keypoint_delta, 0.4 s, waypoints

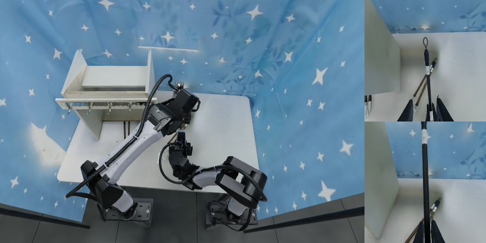R 11 790 424, 2 11 99, 100 1 -2, 8. L -2 639 455, 7 70 71, 100 0 -10, 27. Camera 947, 2 85 53, 100 -2 0

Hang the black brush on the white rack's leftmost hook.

R505490496512493501497493500 L516520506489495508498494506
